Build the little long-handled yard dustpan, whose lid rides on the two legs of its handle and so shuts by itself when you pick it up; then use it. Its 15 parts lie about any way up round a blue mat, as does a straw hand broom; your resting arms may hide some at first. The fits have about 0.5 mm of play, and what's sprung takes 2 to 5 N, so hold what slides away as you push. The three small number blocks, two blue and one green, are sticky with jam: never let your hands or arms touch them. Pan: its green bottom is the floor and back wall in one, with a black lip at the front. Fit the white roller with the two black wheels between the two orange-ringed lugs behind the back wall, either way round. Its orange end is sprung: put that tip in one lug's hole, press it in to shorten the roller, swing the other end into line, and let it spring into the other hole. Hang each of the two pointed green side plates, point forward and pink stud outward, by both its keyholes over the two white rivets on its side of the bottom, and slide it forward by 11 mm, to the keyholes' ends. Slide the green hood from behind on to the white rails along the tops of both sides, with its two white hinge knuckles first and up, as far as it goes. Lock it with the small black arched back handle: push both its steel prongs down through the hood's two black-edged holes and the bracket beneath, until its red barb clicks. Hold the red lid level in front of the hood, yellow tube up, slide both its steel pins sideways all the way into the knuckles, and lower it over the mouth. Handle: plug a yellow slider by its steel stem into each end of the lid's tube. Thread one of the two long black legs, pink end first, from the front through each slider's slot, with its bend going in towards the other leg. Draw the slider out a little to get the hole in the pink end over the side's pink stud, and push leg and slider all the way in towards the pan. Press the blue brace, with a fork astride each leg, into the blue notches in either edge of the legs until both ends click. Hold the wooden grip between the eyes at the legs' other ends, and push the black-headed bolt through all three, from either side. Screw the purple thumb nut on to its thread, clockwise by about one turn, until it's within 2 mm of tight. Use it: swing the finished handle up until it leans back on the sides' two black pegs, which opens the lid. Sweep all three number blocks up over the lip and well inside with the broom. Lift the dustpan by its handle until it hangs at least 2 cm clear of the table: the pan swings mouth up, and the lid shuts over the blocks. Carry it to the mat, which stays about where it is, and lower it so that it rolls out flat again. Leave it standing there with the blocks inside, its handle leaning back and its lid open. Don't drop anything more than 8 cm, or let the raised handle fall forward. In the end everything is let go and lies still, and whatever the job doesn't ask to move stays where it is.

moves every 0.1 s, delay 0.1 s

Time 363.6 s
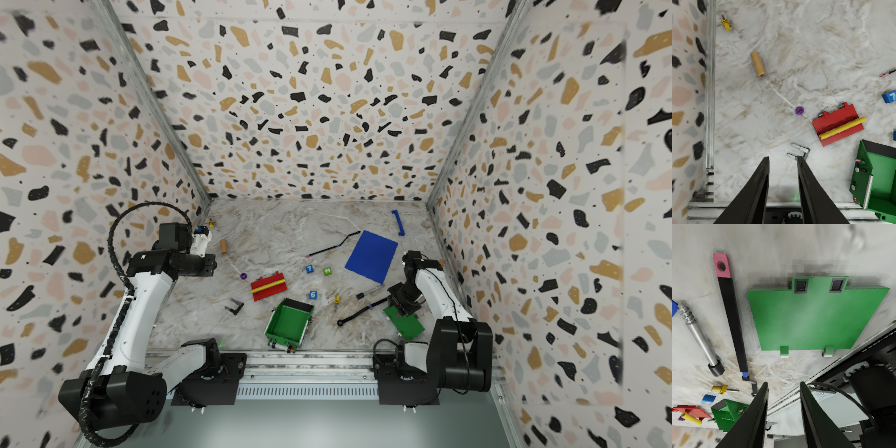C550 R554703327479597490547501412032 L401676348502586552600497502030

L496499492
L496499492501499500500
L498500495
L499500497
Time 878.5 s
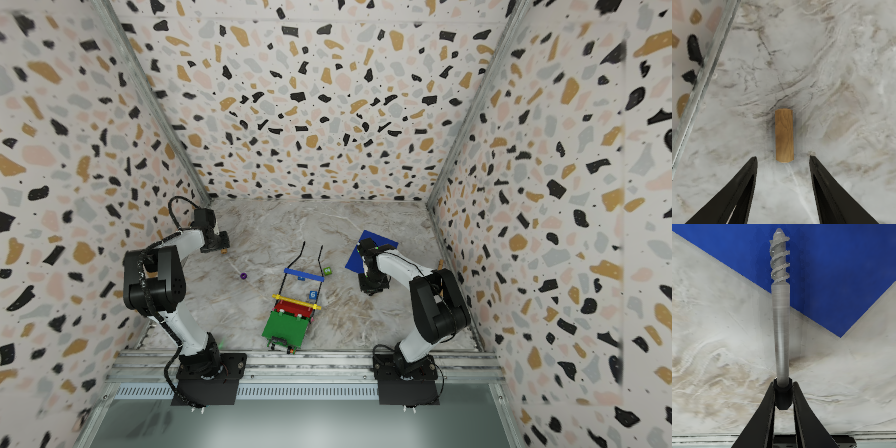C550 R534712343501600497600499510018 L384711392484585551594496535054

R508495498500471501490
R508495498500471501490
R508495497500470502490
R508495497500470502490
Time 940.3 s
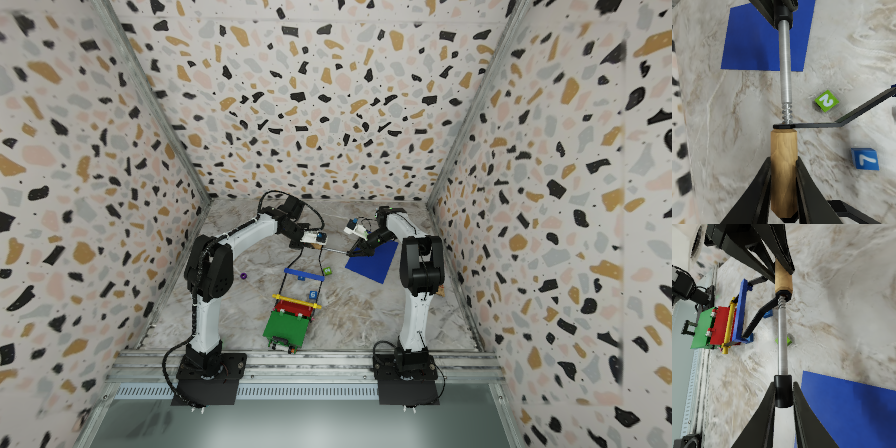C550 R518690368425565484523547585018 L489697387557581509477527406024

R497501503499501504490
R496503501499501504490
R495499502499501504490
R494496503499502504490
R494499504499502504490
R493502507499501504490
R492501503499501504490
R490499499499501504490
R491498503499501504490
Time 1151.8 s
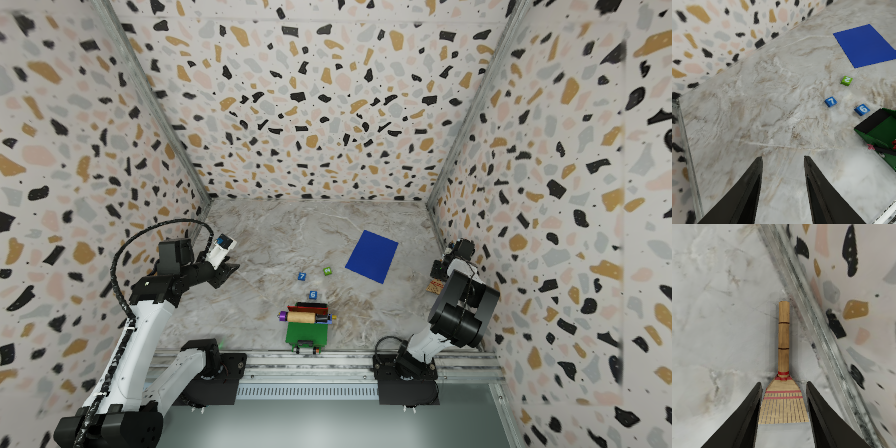C550 R606707364521590538590497457045 L423670352540562567582508443043

R503494512506500499500 L473501499487477498500
R503494512506501499500 L472500497488476499500
R503494512506501499500 L472501496488476499500
R503494511506501499500 L473500494489477500500
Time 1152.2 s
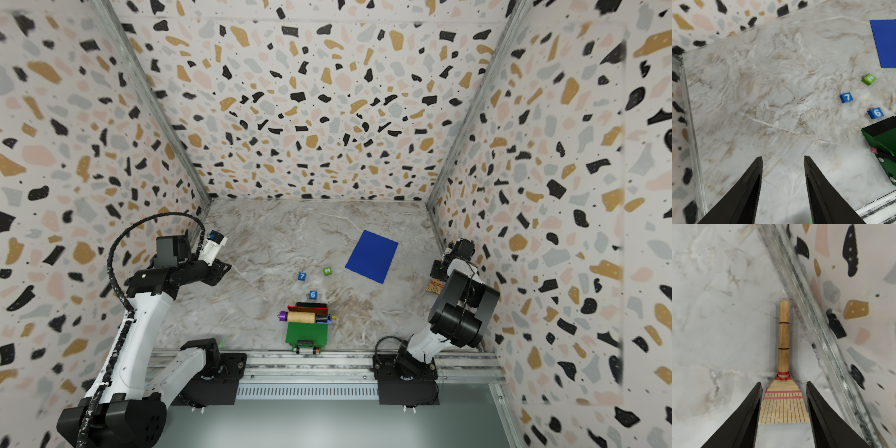C550 R606707364521590538590497457045 L414674351526572564593499463043

R503494511506500499500 L475498495490479500500
R503494511506500499500 L479497496492482500500
R503494511506500499500 L483496496494485501500
R503494511506500499500 L486495497496487501500
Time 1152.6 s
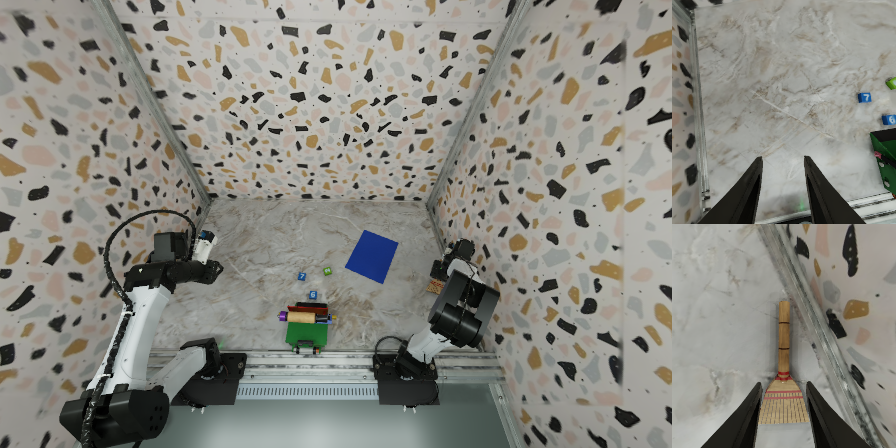C550 R606707364521590538590498457045 L406677347513581558599495485043

R503494511506500499500 L487495497496488501500
R503495510505501499500 L488492499498490501500
R503496508504501499500 L488493499498490501500
R502498505 L489494499498491501500
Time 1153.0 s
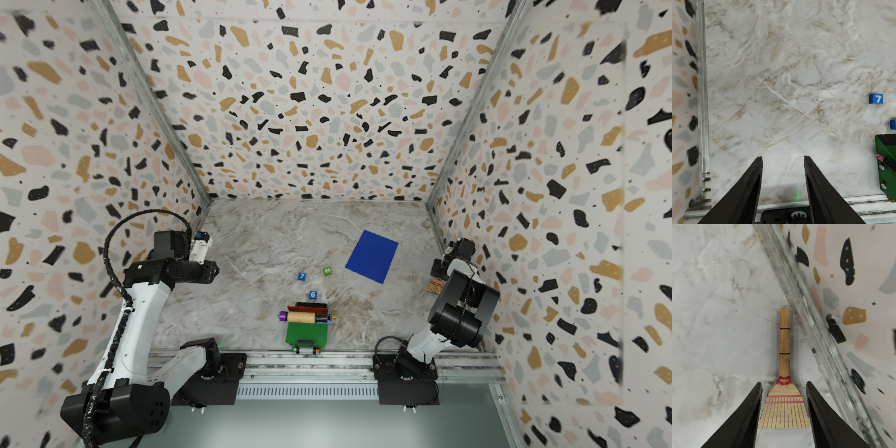C550 R607706365521589541590498457045 L403678345507584553600495495043

R501498503 L490493500498492501500
R500499502 L493492502500495501500
R500499502 L495492503501497501500
R500499502 L497492503
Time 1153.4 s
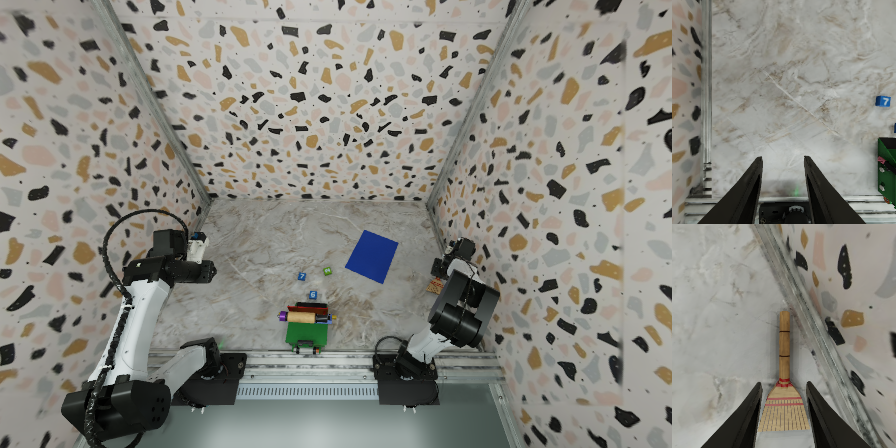C550 R607706366522588542590498457045 L401678344504586551600495502043

R500499502 L497492503
R500499502 L497492503
R500499502 L497492503
L498491504
L498491504
L498491504
L498491504
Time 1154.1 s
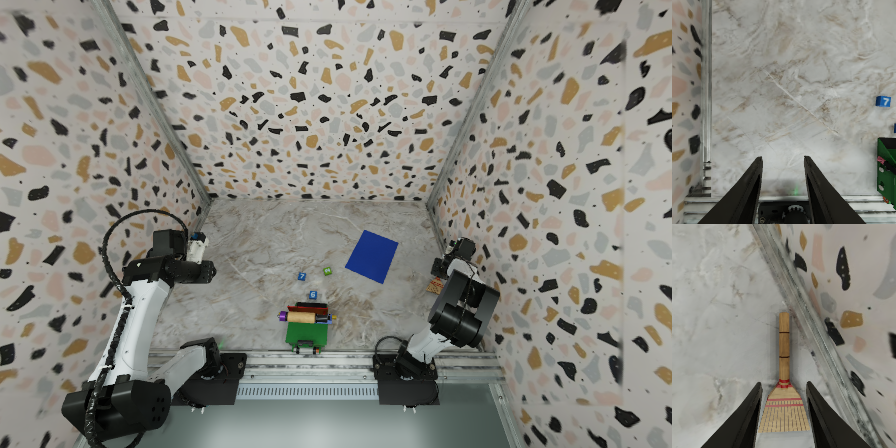C550 R607706366522588543590499456045 L401679343503586551600495502043

L498491504
L498493503
L498495503
L498495503
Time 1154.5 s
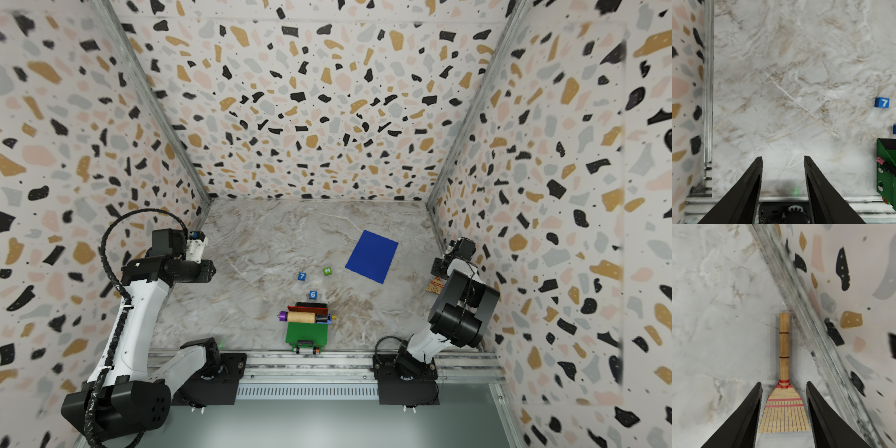C550 R607706366522588543590499456045 L400678344503586551600495502043

L498495503
L498495502
L498495502
L498495503
L499495503
L498495503
L498495503
L499495503
R502505503 L499495503
R504509505501501501500 L499495503
R505512507 L499495503
R506512509502501502500 L499495503
R506511509 L499496502
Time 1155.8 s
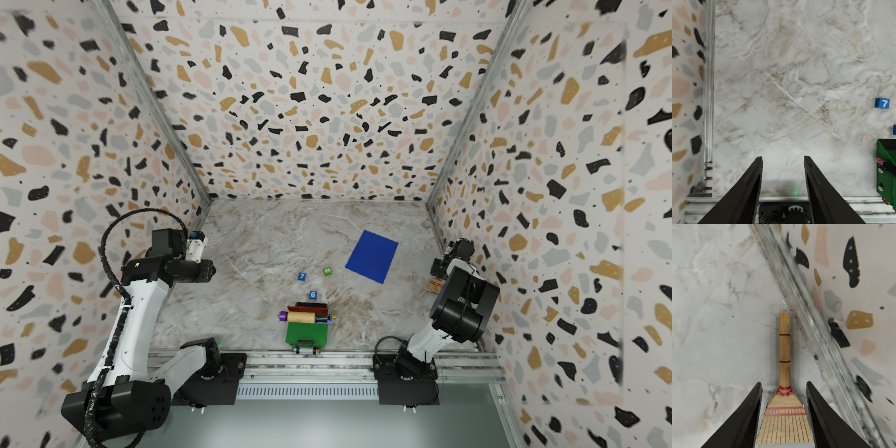C550 R608709368521588542590500456045 L400677344503586552600495503043

R506510509 L499497501
R506507509
R506502507
R505502507
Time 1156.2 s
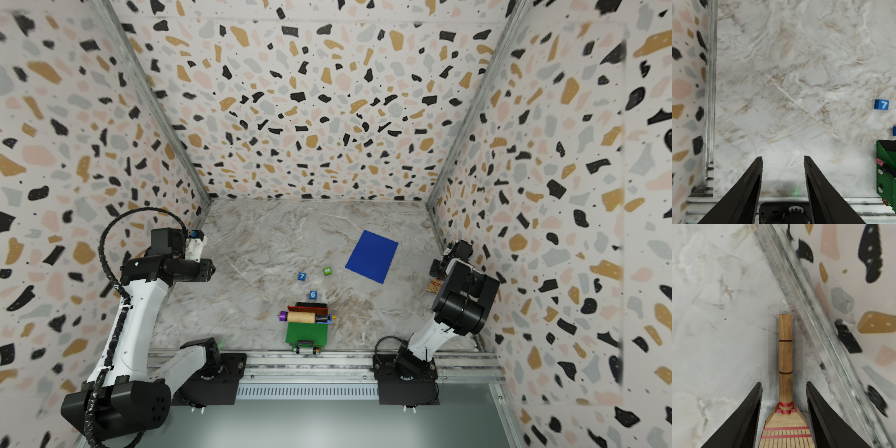C550 R609713369520589542590501456045 L400677344503585552600495503043

R505502507
R505504507
R505505507
R505502507
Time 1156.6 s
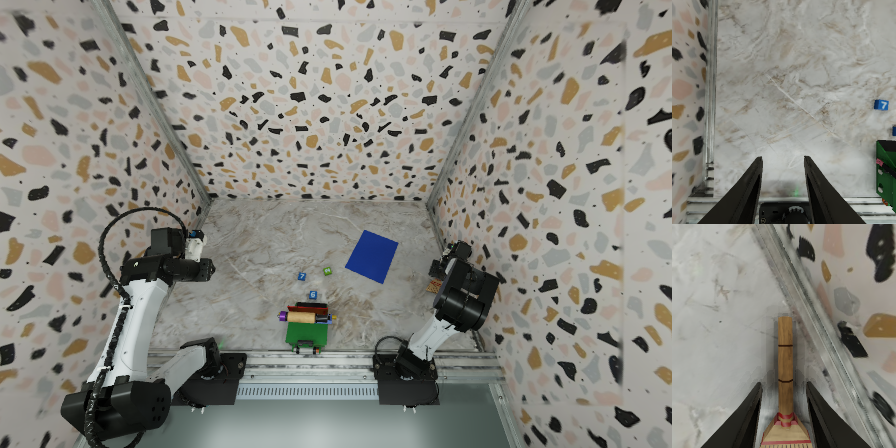C550 R609716370520588542590501456045 L400676344503585552600495503043

R504499506
R503498504
R503498503
R503498503
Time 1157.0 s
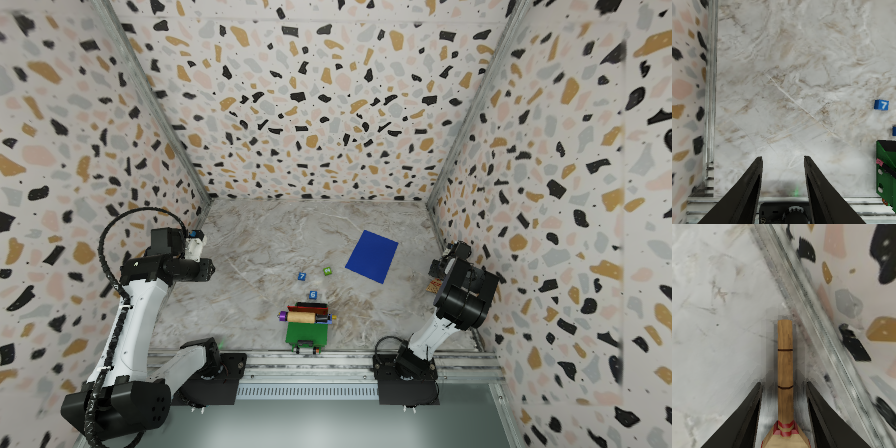C550 R610717371520588543590501456045 L400676344503585552600495503043

R503498503
R503498503
R502498503
R502498503
R502498502
R502498502
R502498502
R502498502
R502498502
R502498502
R502498501
R501498501
hold
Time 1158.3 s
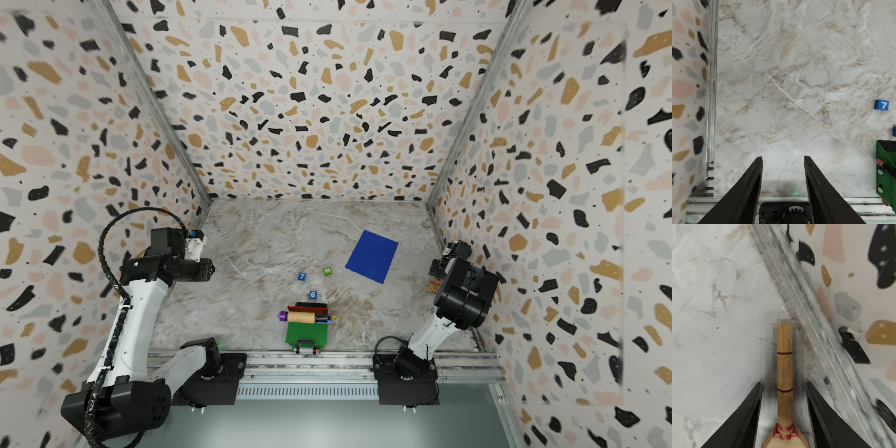C550 R610716372520588544590501456045 L400676344503585552600495503043

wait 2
R501499500500500500460
R501499500500500500460
R500499499499500500476
R500500499499500500487
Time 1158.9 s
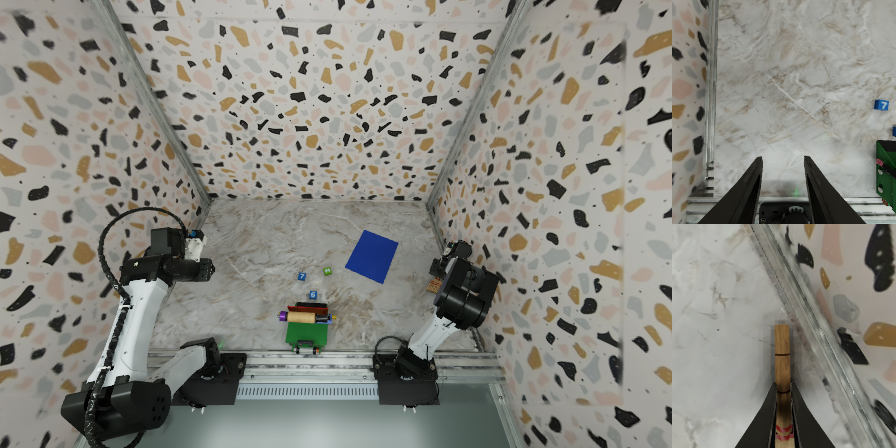C550 R611716372521588544590501456014 L400676344503585552600495503043

R500500499499500500487
R499501498499500500487
R499501498
R499501498
R499501498
R499501498
R499501498
R499501498
R499501498
R499501498
hold
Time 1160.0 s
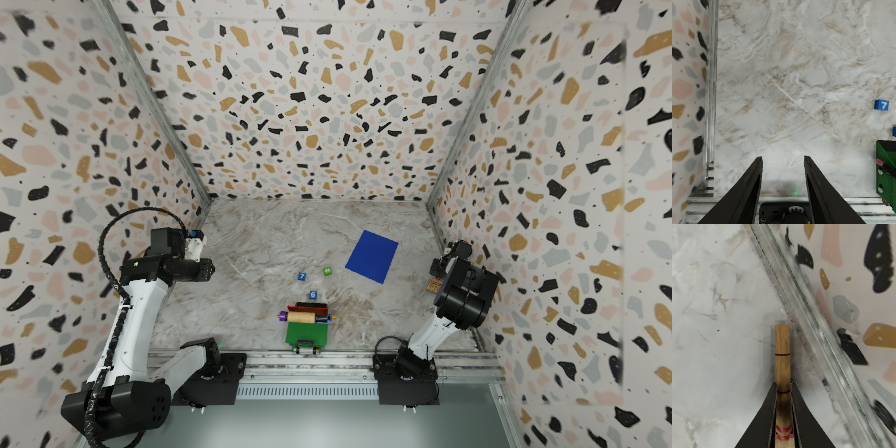C550 R611716372521588544590501456015 L400676344503585552600495503043

R500493498
R500485499
R501478499
R501471500
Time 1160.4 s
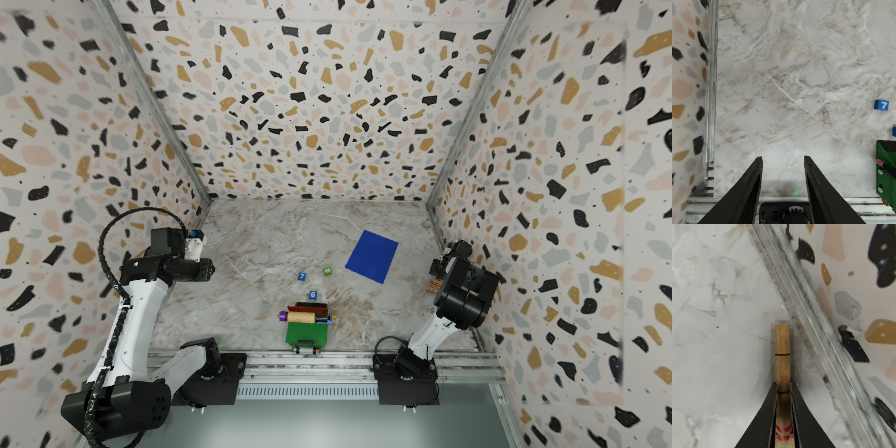C550 R610716371520588542590501456015 L400676344503585552600495503043

R496474499501495498490
R491480496500490498490
R484488493499485499490
R480493492498482500490
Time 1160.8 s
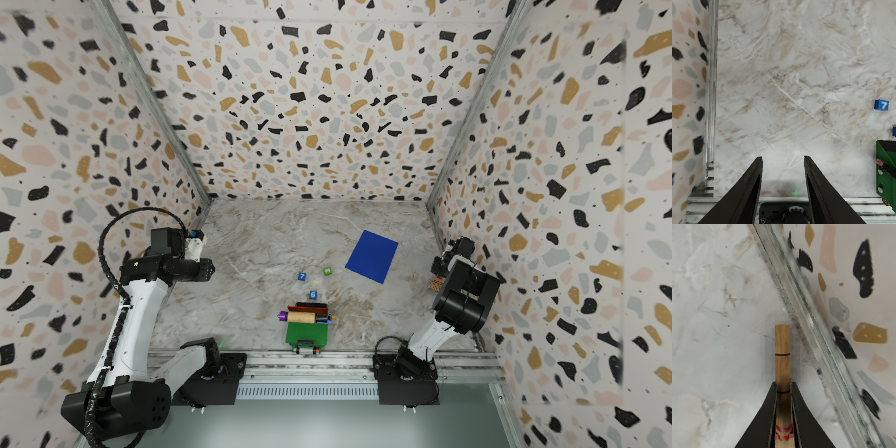C550 R610711371519589542590501457015 L400676344503585552600495503043

R475495490498478501490
R471497487498475501490
R468498484498473502490
R466498484499472502490
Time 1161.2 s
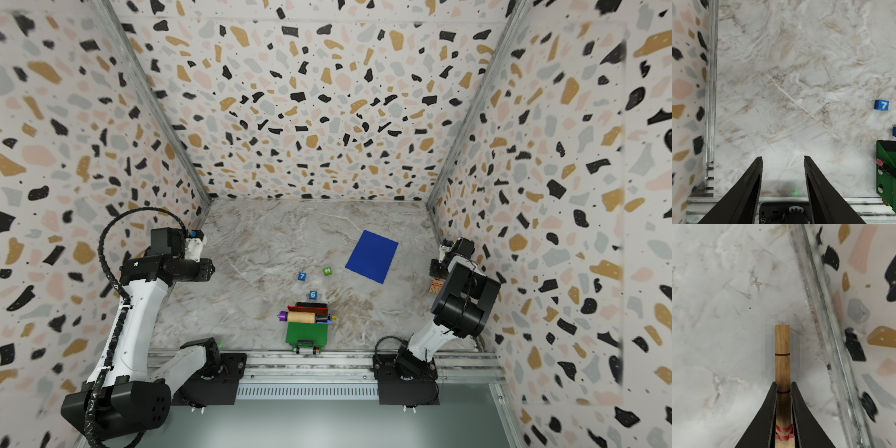C550 R604711367510590542597500476015 L400676344503585552600495503043

R465497484500471502490
R464497484501471502490
R464498483501470503490
R464498483502470503490
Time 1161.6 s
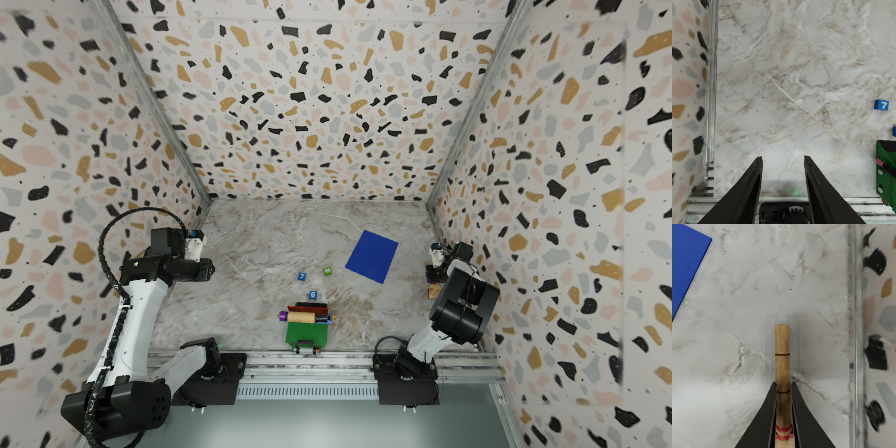C550 R595710362499591541600501501015 L400676344503585552600495503043

R465499483503471503490
R466499483503474503490
R470498486503478503490
R474497488504481504490
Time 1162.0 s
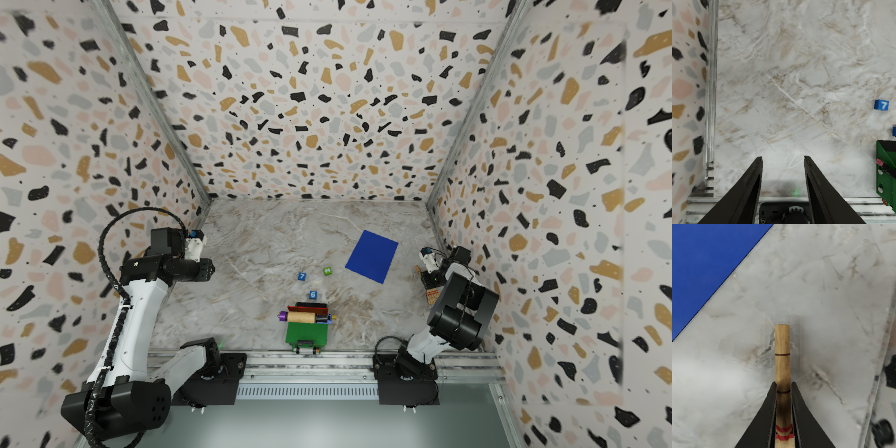C550 R589711357489591541597502523015 L400676344503585552600495503043

R477497490504484504490
R478498489503486504490
R479498490503487504490
R480497490502488504490
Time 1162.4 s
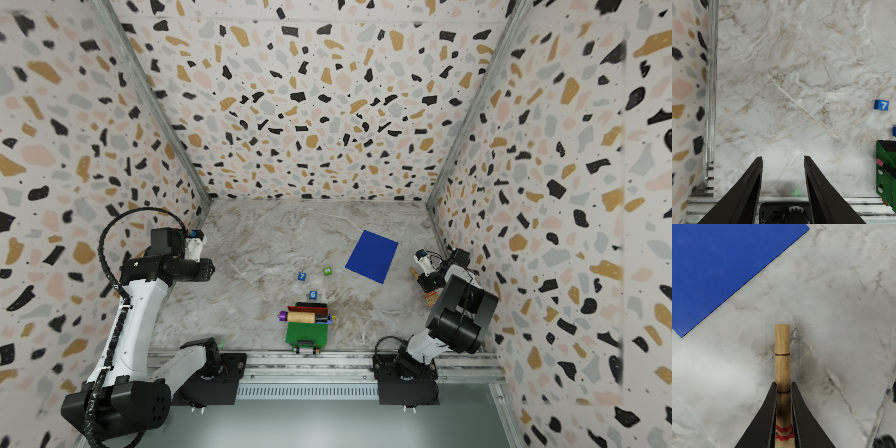C550 R584710354482589541593501538015 L400676344503585552600495503043

R481497490502489504490
R482498490502490504490
R484498491502493504490
R486498492501495504490
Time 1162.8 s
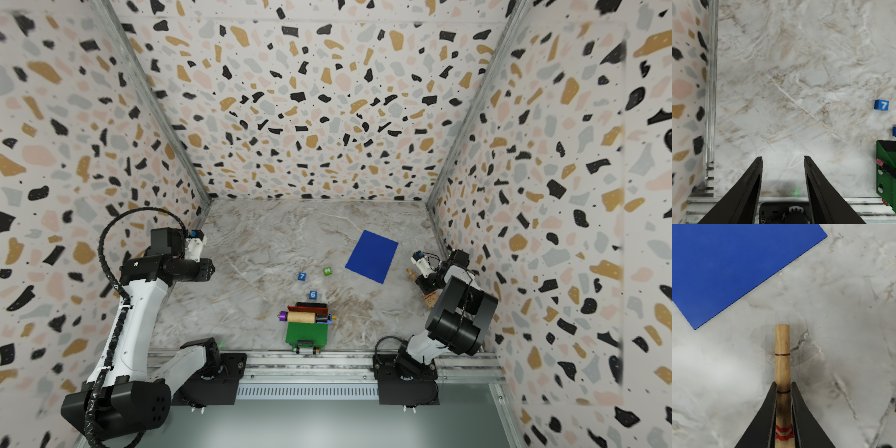C550 R582710352478589540589501545015 L400676344503585552600495503043

R488498494501496504490
R489498494501497504490
R489498495501497504490
R490498495501497503490
